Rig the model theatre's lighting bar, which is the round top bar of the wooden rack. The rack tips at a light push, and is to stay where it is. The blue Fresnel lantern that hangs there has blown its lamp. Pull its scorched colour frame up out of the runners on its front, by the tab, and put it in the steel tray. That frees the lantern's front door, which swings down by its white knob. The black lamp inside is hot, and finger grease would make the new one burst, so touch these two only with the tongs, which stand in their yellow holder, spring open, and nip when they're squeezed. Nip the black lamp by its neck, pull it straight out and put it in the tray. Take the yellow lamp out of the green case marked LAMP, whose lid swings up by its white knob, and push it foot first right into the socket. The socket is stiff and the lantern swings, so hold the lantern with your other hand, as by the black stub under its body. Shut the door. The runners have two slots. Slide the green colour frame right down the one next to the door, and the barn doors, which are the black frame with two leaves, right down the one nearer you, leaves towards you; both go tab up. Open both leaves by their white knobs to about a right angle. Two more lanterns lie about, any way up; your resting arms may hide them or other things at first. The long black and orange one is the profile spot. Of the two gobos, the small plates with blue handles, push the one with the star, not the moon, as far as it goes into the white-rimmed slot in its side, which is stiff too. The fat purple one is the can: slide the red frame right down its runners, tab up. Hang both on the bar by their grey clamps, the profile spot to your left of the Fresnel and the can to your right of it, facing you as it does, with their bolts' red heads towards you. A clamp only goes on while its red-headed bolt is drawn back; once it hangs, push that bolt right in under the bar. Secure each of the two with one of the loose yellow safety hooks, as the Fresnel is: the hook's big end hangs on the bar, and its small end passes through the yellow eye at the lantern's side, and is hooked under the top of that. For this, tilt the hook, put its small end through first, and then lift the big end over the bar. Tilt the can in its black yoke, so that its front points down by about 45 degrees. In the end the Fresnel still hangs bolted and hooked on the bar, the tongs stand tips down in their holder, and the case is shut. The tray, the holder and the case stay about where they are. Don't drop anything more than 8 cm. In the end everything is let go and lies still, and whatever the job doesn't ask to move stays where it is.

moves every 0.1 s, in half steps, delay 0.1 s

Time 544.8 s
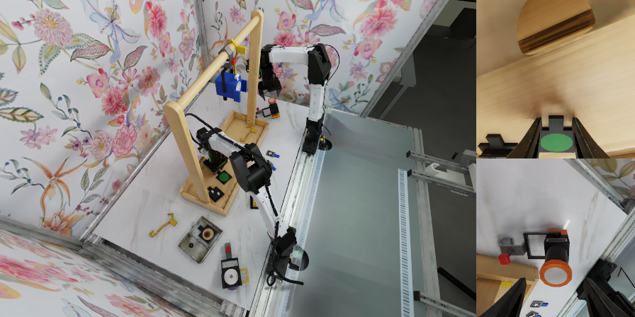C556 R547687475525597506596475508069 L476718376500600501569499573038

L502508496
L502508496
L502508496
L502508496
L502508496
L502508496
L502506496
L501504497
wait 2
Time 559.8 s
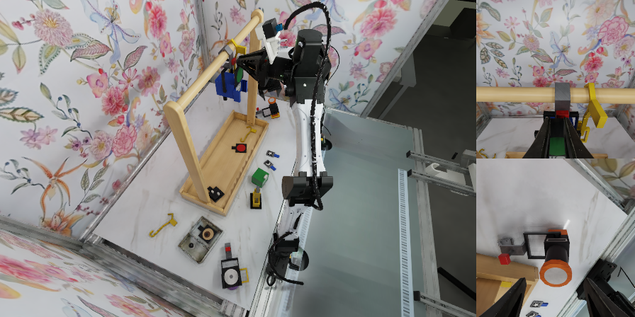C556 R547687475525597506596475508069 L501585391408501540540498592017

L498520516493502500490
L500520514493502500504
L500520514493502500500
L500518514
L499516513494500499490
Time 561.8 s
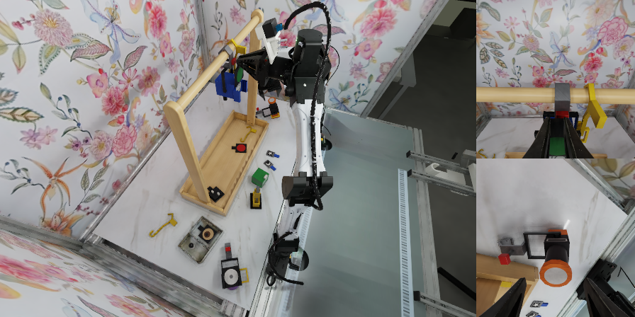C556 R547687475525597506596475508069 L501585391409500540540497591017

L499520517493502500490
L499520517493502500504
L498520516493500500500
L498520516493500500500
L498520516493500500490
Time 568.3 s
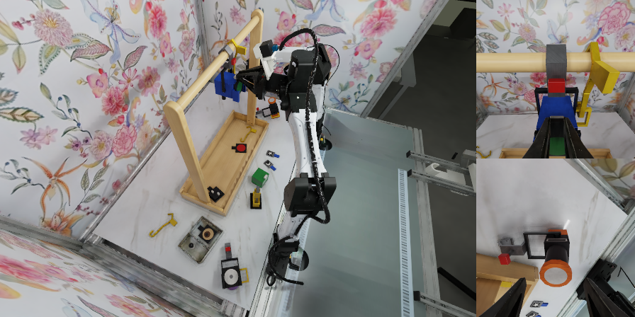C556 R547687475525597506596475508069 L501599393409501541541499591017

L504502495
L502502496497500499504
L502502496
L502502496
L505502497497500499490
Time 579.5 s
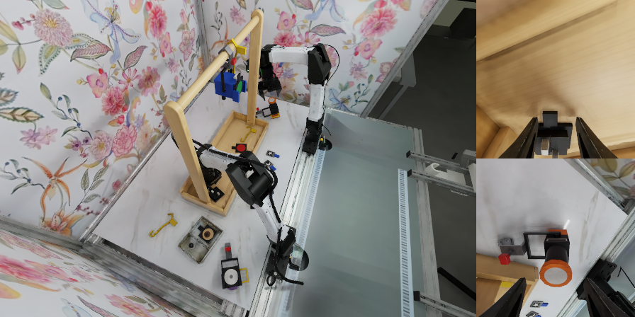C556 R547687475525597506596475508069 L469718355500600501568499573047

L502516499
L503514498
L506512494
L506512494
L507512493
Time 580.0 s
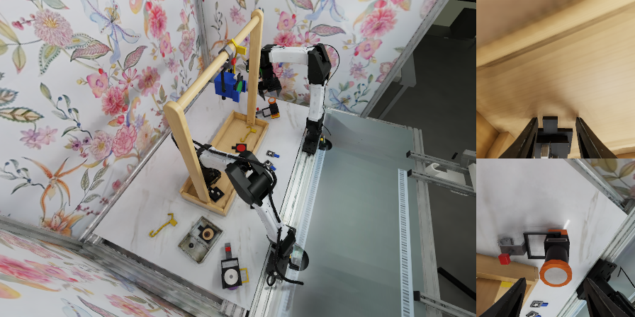C556 R547687475525597506596475508069 L468718356499600502568499573047

L507512493
L507512493
L507512493
L507512493
L507510493
L507508493
L507508493
L506508494
L506508494
L506508494
L507508493
L506508494
L506506494
L507506496
L507506496
L507506496
L507506496
L507506496
L507506496
L507504496
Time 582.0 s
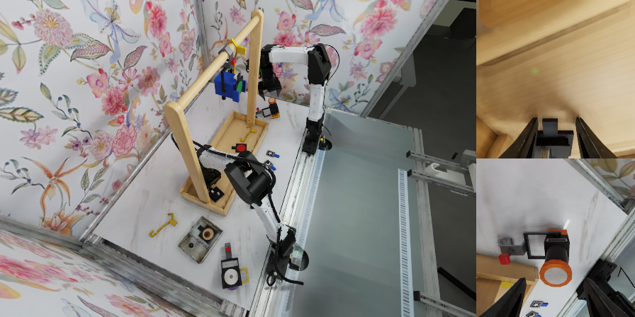C556 R547687475525597506596475508069 L468719355500600502568499573047

L505502497
L505502497
L505502497
L505502497
L505502497
L505502497
L505502497
L505502497
L505502497
L505502497
L505502497
L505502497
L505502497
L505502497
L505502497499500498463
L505502497499500498463
L505502497499500498481
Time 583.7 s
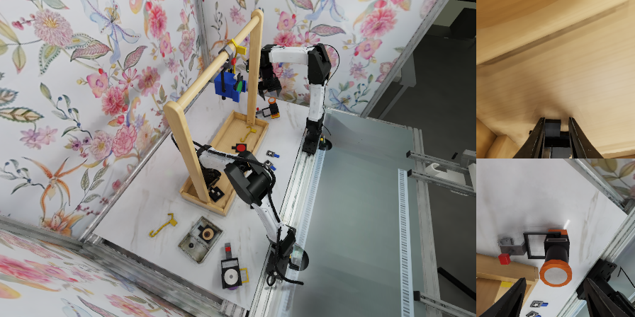C556 R547687475525597506596475508069 L468719355500600502568499573024

L505502497499500498493
L505502497499500498493
L505502497499500498493
L505502497
L505502497
L504502495
L505502497
L505502497
L505502497
L505502497
L504502495
L508478502
L513454506
L518428509
L516406516501500504490
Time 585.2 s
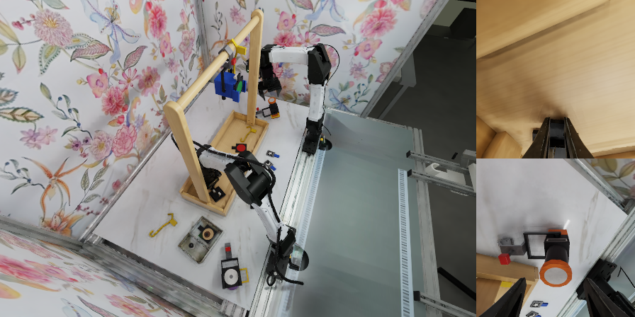C556 R547687475525597506596475508069 L470718354503600499568499573018

L514398529507502514490
L510396537513504523490
L520398537516506535490
L527408537519510543490
L541408540518512553490
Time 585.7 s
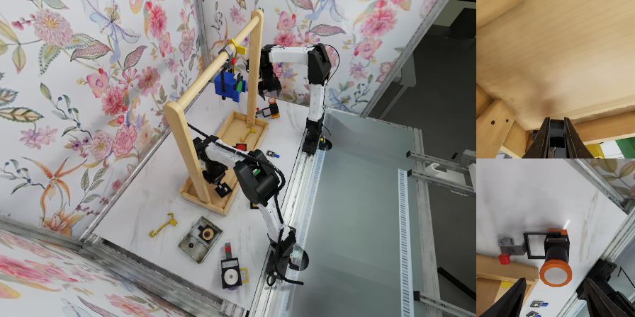C556 R547687475525597506596475508069 L481707355502600496572501569018

L542404552524514561490
L538392564528512568490
L534382569532510570490
L529374572535506570490
L529368572539504570490
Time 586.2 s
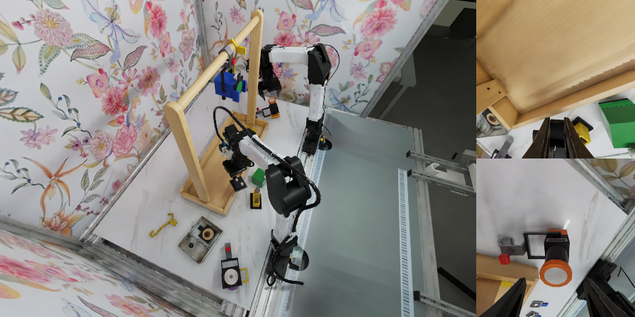C556 R547687475525597506596475508069 L496696360478597502580517558018

L531360571541500569490
L532352570544498567490
L532340573548496564490
L508362559545492549490
L509350557548492550490
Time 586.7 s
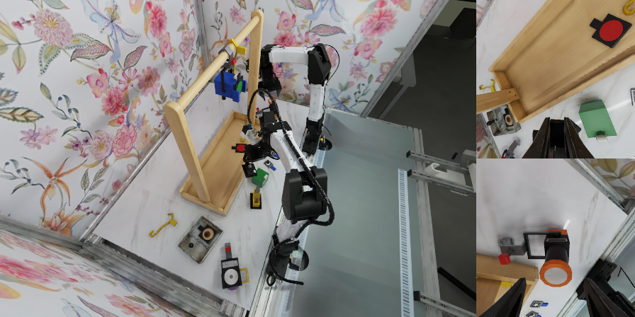C556 R547687475525597506596475508069 L511679371448583518577537551018

L516338552549492549490
L508356545547492541490
L522344550549494542490
L520340544551490543490
L511358538548490535490
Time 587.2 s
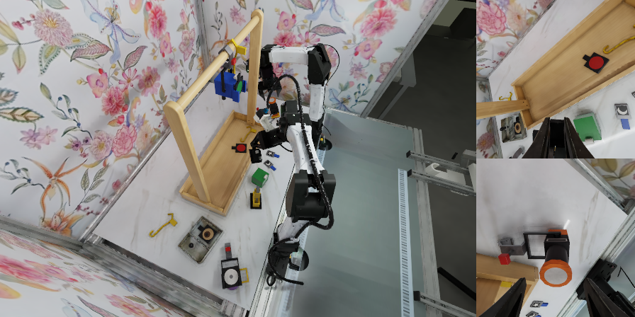C556 R547687475525597506596475508069 L516661378432567530570545556018

L521352542550490536490
L517346537552488538490
L523318542558488540490
L516348528553490532490
L507344517554486531490
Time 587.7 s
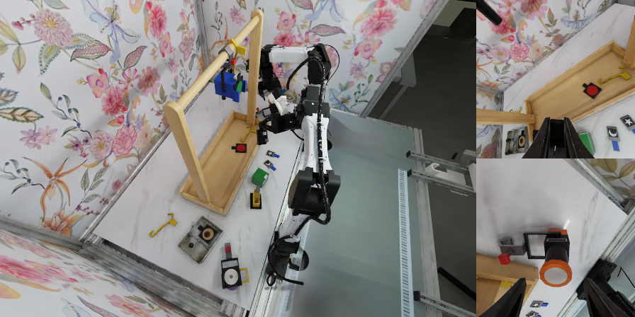C556 R547687475525597506596475508069 L523643385423549541563546562018

L503338515556484530490
L502356513552486523490
L501356509555488521490
L497360502554488519490
L492348503558486519490
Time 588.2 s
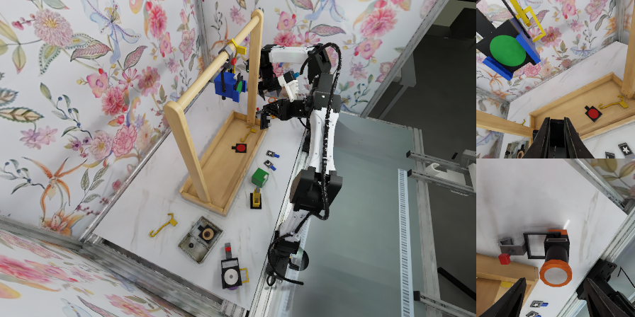C556 R547687475525597506596475508069 L524626389416530545554543572018

L490336499563486515490
L483342492564486513490
L478350488562486509490
L469354479562484507490
L461354471563484504490
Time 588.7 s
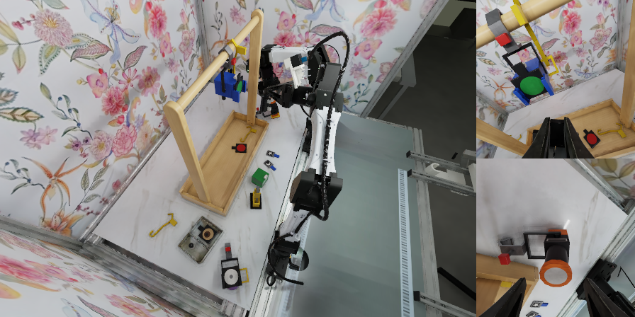C556 R547687475525597506596475508069 L524610394413514548550533580018

L447352461565482500490
L456372455557486498490
L453368452560486496490
L453372452559490494490
L445372453560490493490
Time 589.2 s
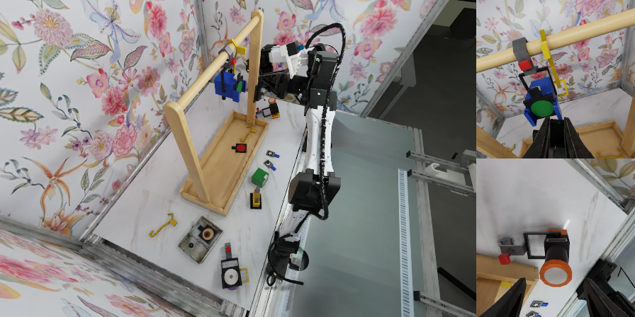C556 R547687475525597506596475508069 L517601394411506545545523586018

L453394462552492494490
L467416472541496497490
L479434483534498497490
L482444488531500499490
L486446483529500497490
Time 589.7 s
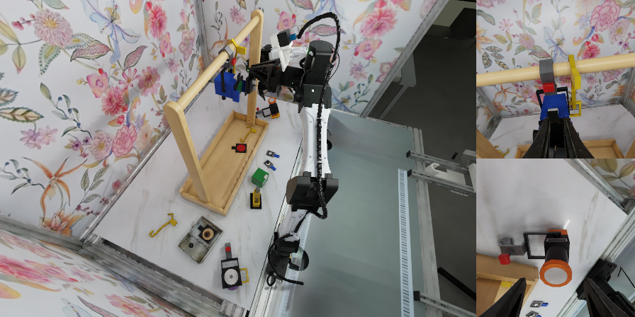C556 R547687475525597506596475508069 L510593393409502541541512590018

L490444478529500497490
L494444477529498497490
L495444474528498498490
L495444474528498498490
L495446474528498498490
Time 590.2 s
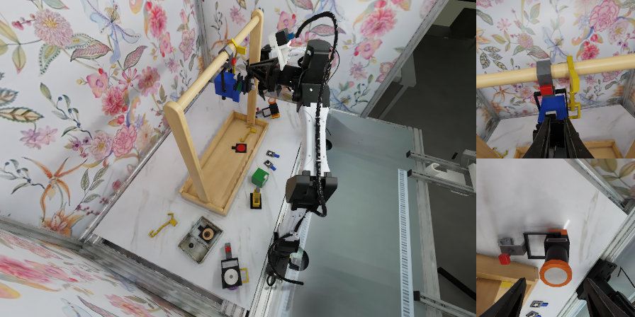C556 R547687475525597506596475508069 L509592393409502542542512590018

L495446474529498497490
L495446474529498497490
L495446474528498498490
L495446474528498498490
L495446474528498498490
L495446474529498497490
L494446473529498497490
L494446473529498497490
L495446474528498498490
L494446473528498498490
L494446473528498498490
L494446473529498497490
L494446473529496497490
L494446473528496498490
L494446473528498498490
L495446474528498498490
L495446474529498497490
L494446473529498497490
L494446473528498498490
L494446473528496498490
L494446473528496498490
L494446473529496497490
L494446473529498497490
L495446474529498497490
L495446474528498498490
L494446473528498498490
L494446473528498498490
L494446473529498497490
L494446473529496497490
L494446473529496497490
L494446473528496498490
L494446473528498498490
L495446474528498498490
L495446474529498497490
L494446473529498497504
L494446473529498497490
L494446473528498498493
L494446473528496498494
L494446473528496498493
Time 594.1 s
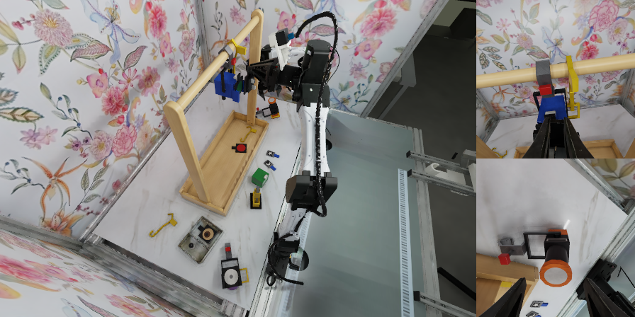C556 R547687475525597506596475508069 L509593393409502542542512590018

L494446473529496497490
L495446474529498497490
L495446474529498497504
L495446474528498498500
L495446474528498498490
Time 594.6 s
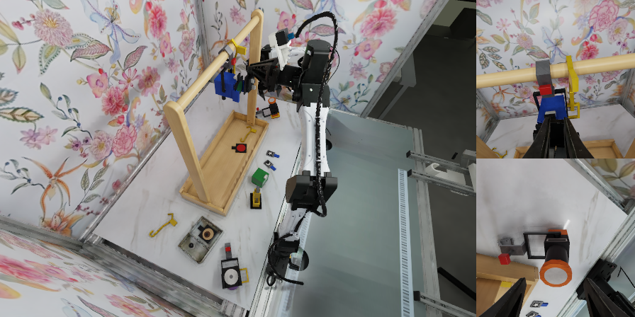C556 R547687475525597506596475508069 L509593393409502542542512590018

L494446473528498498490
L494446473529498497504
L494446473529498497500
L494446473529496497490
L494446473528496498490
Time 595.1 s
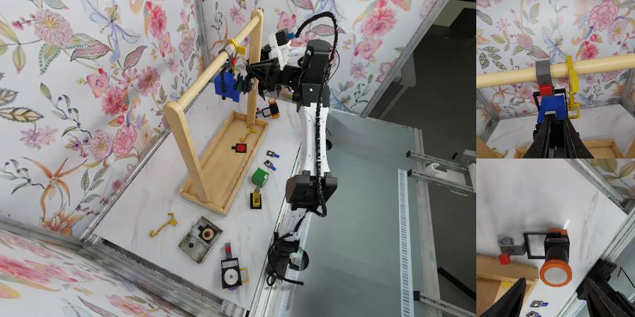C556 R547687475525597506596475508069 L509593393409502542542512590018

L494446473528498498504
L494446473528498498500
L495446474529498497490
L494446473529496497490
L494446473529496497504
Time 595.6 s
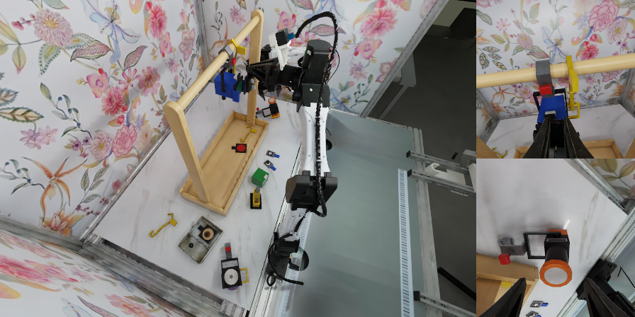C556 R547687475525597506596475508069 L509593393409502542542512590018

L494446473528498498500
L495446474529498497490
L495446474529498497490
L494446473529498497504
L494446473529498497500
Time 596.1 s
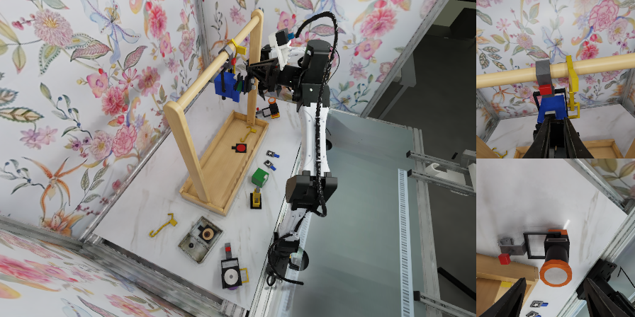C556 R547687475525597506596475508069 L509593393409502542542512590018

L494446473528498498490
L494446473529496497490
L493440468533496499504
L492432462538496499500
L491428458542496498490
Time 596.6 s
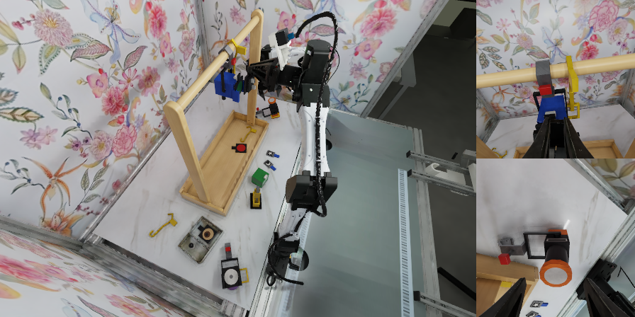C556 R547687475525597506596475508069 L509593394409502542542512590018

L492418448545496499490
L491418446545496499504
L491418446542496498500
L491420446539496498490
L492424448537496497490
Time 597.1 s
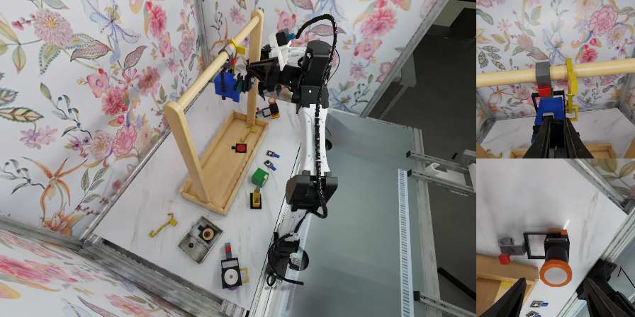C556 R547687475525597506596475508069 L509592394409499542542508590018

L490426449535496498504
L490428449535496498500
L492428448535496498490
L493428450535496498490
L493428450535496498504
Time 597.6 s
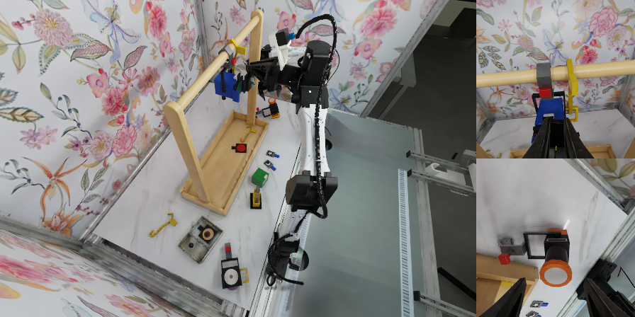C556 R547687475525597506596475508069 L509592394409499542542507590018

L493428450534496497500
L493430450534496497490
L493430450534496497490
L493428450534496497504
L493428450534496497500
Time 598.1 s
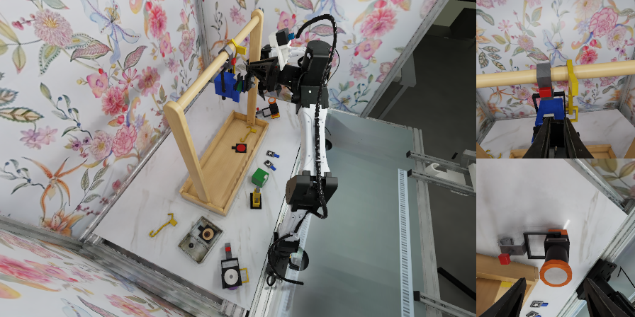C556 R547687475525597506596475508069 L509592394409499542542508590018

L493428450535496498490
L493428450535496498490
L493428450535496498504
L493430450534496497500
L493430450534496497490
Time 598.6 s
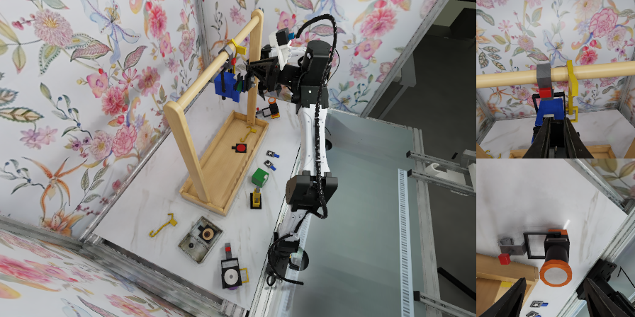C556 R547687475525597506596475508069 L509591394409499542542507590018

L493430450534496497490
L493430450534496497504
L493430450534496497500
L493430450534496497490
L493430450534496497490
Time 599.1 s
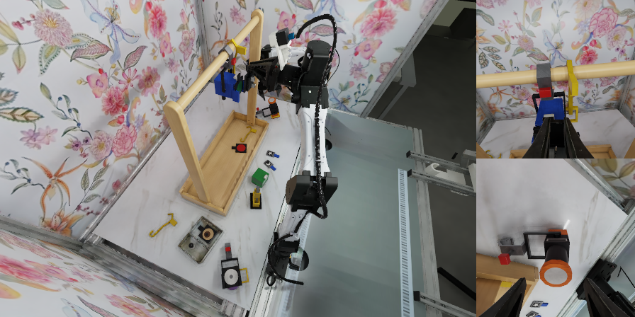C556 R547687475525597506596475508069 L509592394409499542542508590018

L493430450534496497504
L494434451532496498500
L494446458527496497490
L496468476518496498490
L497488492509498499504
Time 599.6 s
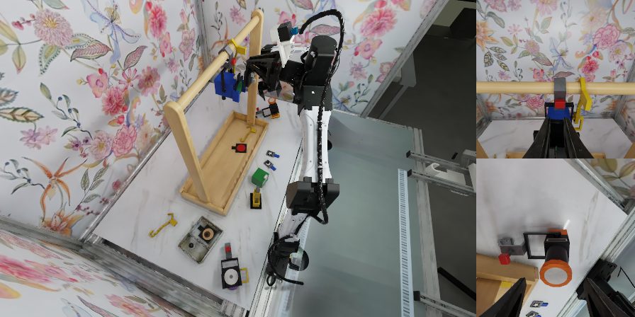C556 R547687475525597506596475508069 L508583387409495540541495591018

hold
L501502504502500499490
L501502504
L501502504502500499504
L499502506
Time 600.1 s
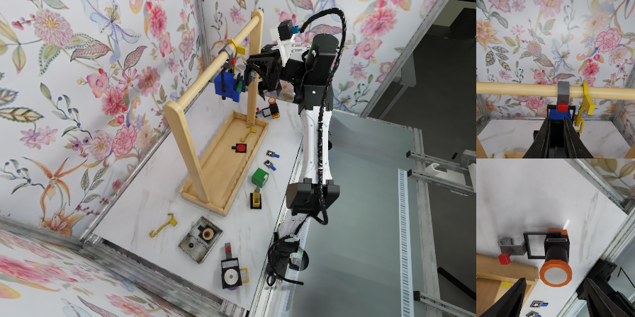C556 R547687475525597506596475508069 L508582386408495540540494591018

L500504507500500500490
L500504507
L500504507500500500504
L500504507
L500504507500500500490
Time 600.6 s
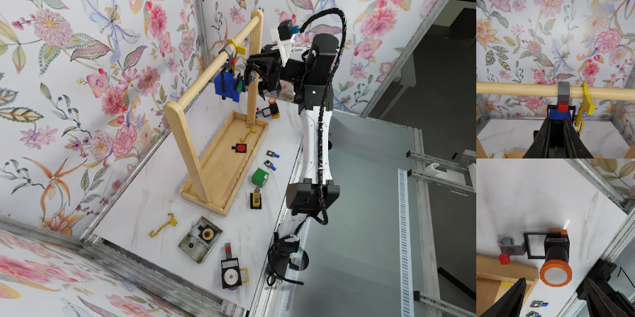C556 R547687475525597506596475508069 L508582386408495540540494591018

L500504507
L500504507500500500504
L500504507
L500504507500500500490
L500504507
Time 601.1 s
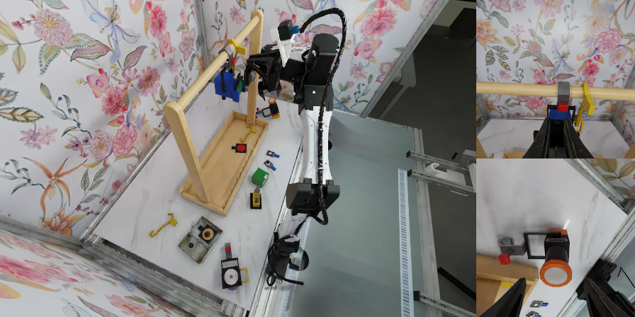C556 R547687475525597506596475508069 L508582386408495540540493591017

L500504507500500500504
L500504507
L500504507500500500490
L501504504
L499502503500500500504
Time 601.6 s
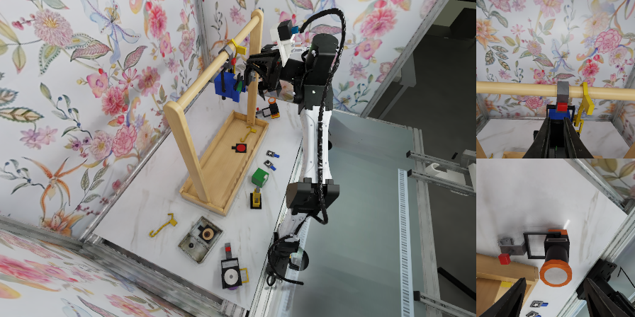C556 R547687475525597506596475508069 L508583387408495540540493591017

hold
L500500500500500500490
L494504506
L491510511498500497504
L487514516
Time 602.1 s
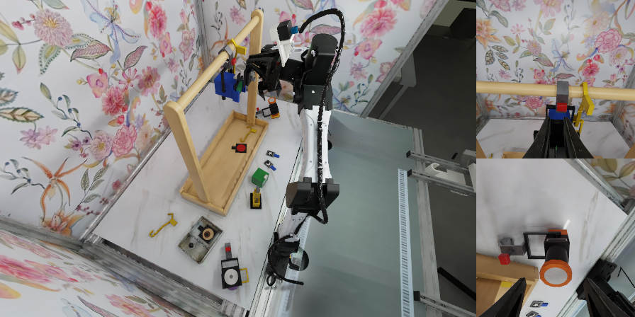C556 R547687475525597506596475508069 L507583387408495539539493592017

L487516516495502496490
L491516516493504497490
L492512513495506496504
L492512513498506497500
L492510510498504497490
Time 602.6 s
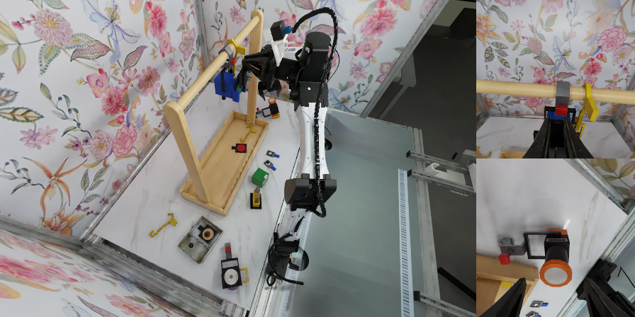C556 R547687475525597506596475508069 L505584389408497538538491592018

L492512513498504497490
L492512513498504497504
L493510512498504497500
L498508508496504498500
L502506506496504498490
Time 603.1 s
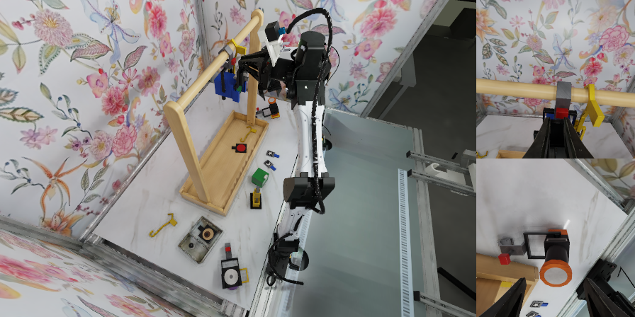C556 R547687475525597506596475508069 L502585390408498538538489592018

L503506505494504499490
L503506505496504501504
L503508505496504501500
L502508506496504501500
L503506505496504501490
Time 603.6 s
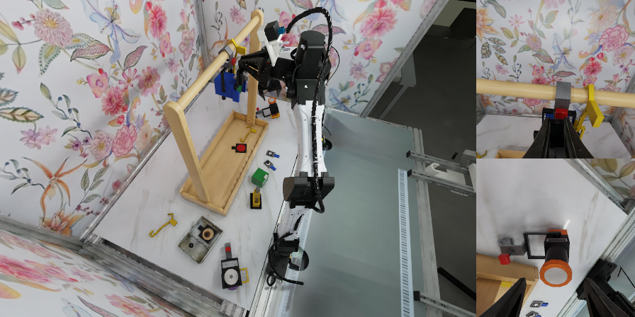C556 R547687475525597506596475508069 L502585391408499539538489592018

L502504503
L502504503497504499504
L502504503
L501504502
L501504502496502501490
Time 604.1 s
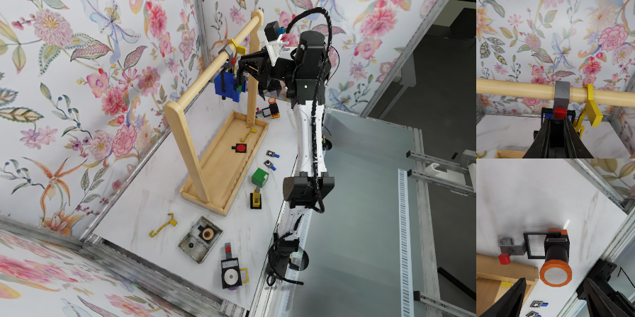C556 R547687475525597506596475508069 L503585391408499539539489591018

L501504502
L503504501496502501504
L503504501
L503504501
L503504501496502501490
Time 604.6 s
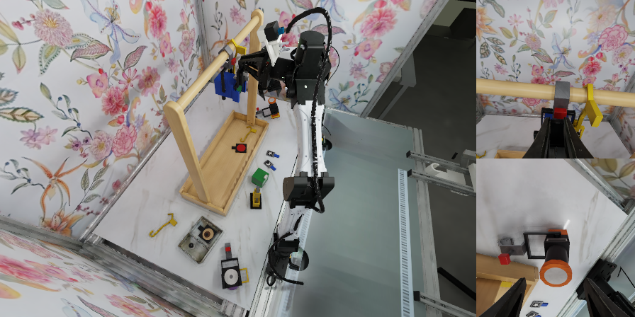C556 R547687475525597506596475508069 L503585391408499539539489591018

L503504501
L501504502496502501504
L503504501
L501504502
L503504501496502501490
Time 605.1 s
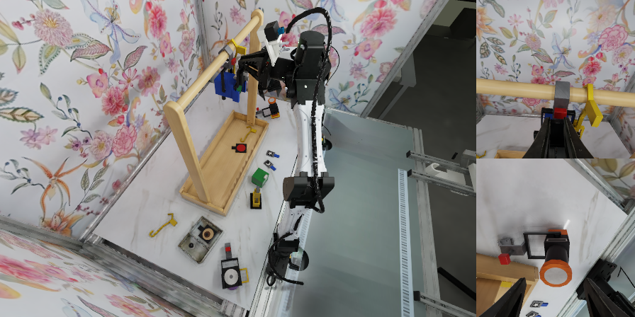C556 R547687475525597506596475508069 L503585391408499539539489591018

L503504501
L503504501496502501504
L501504502
L503504501
L503504501496502501490
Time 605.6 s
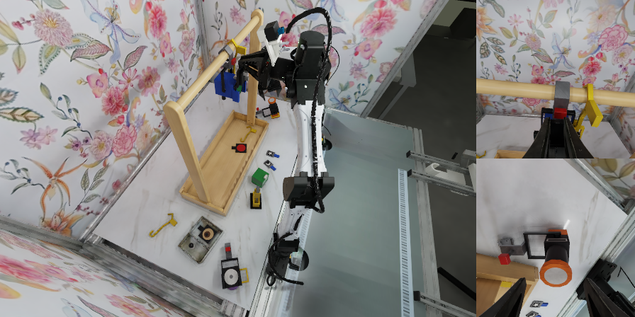C556 R547687475525597506596475508069 L503585391408499539539489591017

L503504501
L501504502496502501504
L503504501
L503504501
L503504501496502501490
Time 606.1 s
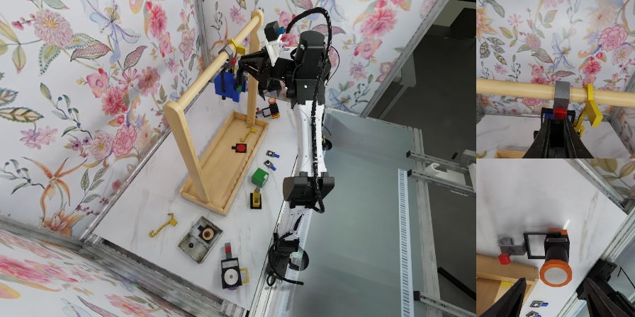C556 R547687475525597506596475508069 L503585391408499539539489591017

L501504502
L501504502496502501504
L503504501
hold
L503504501497502499490
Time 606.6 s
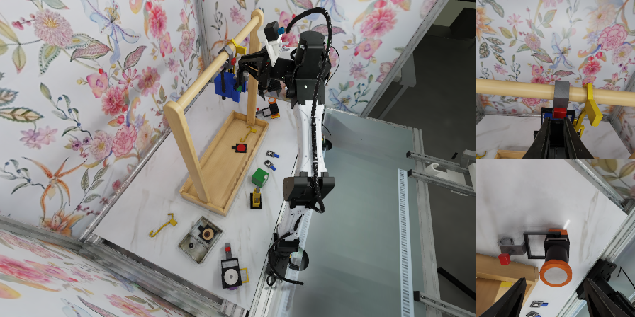C556 R547687475525597506596475508069 L503586391408499539539489591017

L503502501
L502502499498502501504
hold
hold
L501490494503502501490
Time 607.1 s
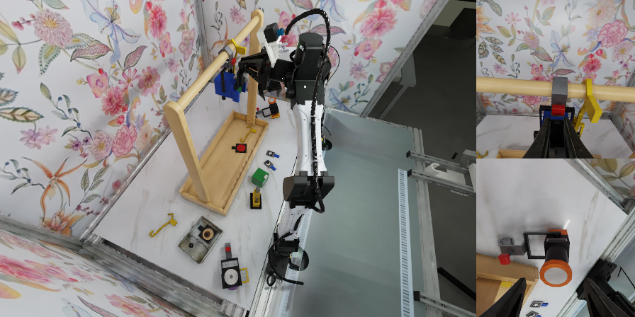C556 R547687475525597506596475508069 L503588392408500540540492591017

L502486492
L502488492503500501504
L501488490
L501488490
L502490492501500502490
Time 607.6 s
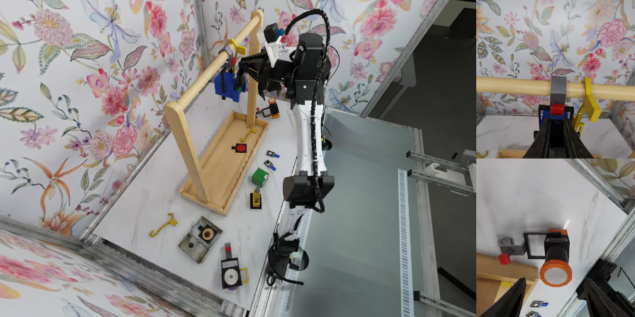C556 R547687475525597506596475508069 L503588392408500540540492591017

L504492495499502503490
L504492495501502502504
L503492493
L503488491
L503488491503502501490
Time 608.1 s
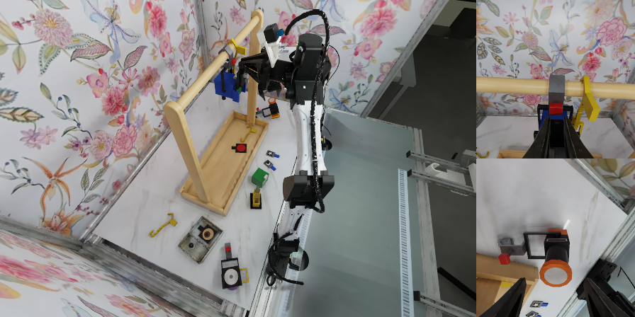C556 R547687475525597506596475508069 L503588393408500540540493591017

L503488491
L503488491503500501504
L502488489
L502488489
L502488489503500501490
